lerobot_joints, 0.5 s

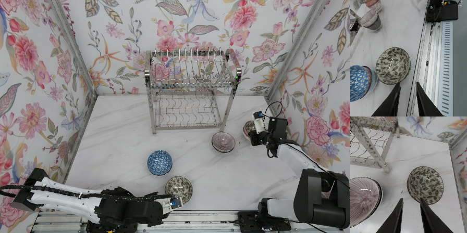R joints -8 74 40 -9 -10 -16, 359 -328 122, 73 6 -68, 17 -98 9, 33. L joints -98 42 27 -36 -24 -7, 35 79 113, 32 -63 -71, -95 -21 -24, 33. Camera -168 60 870, 65 -1 -76, -1 -100 0
{"right_j1.pos": -8.4, "right_j2.pos": 74.0, "right_j3.pos": 39.8, "right_j4.pos": -9.1, "right_j5.pos": -10.3, "right_j6.pos": -16.1, "right_grip.pos": 35, "left_j1.pos": -98.4, "left_j2.pos": 42.0, "left_j3.pos": 26.6, "left_j4.pos": -35.9, "left_j5.pos": -24.1, "left_j6.pos": -7.4, "left_grip.pos": 35}

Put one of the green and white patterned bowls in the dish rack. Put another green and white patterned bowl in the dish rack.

{"right_j1.pos": -5.4, "right_j2.pos": 88.9, "right_j3.pos": 43.0, "right_j4.pos": 2.9, "right_j5.pos": -8.2, "right_j6.pos": -13.9, "right_grip.pos": 34, "left_j1.pos": -89.2, "left_j2.pos": 59.4, "left_j3.pos": 24.0, "left_j4.pos": -13.3, "left_j5.pos": -16.6, "left_j6.pos": -0.2, "left_grip.pos": 35}
